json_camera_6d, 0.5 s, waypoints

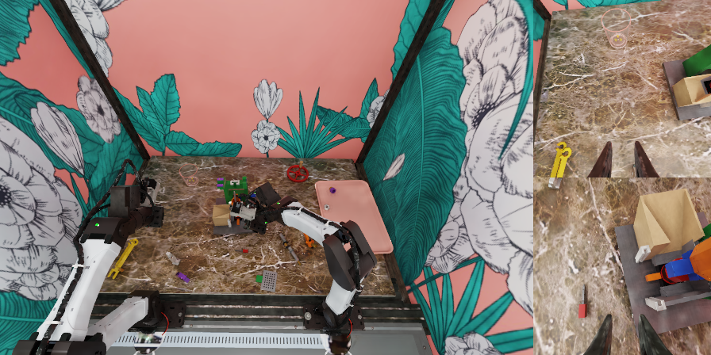R -77 182 881, -63 41 67, 15 -78 61, 24. L -369 114 781, 2 -4 100, 100 9 -1, 22. Camera 910, 2 -63 -78
{"right": {"position": [-0.077, 0.182, 0.881], "rotation": [-0.765, -0.482, -0.427, 0.148, -0.777, 0.612], "gripper": 0.024}, "left": {"position": [-0.369, 0.114, 0.781], "rotation": [0.089, -0.995, -0.040, 0.996, 0.089, -0.012], "gripper": 0.022}}

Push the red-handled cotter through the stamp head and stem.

{"right": {"position": [-0.097, 0.228, 0.869], "rotation": [-0.966, -0.239, -0.096, 0.128, -0.770, 0.625], "gripper": 0.024}, "left": {"position": [-0.393, 0.119, 0.775], "rotation": [0.174, -0.982, 0.066, 0.980, 0.166, -0.114], "gripper": 0.022}}
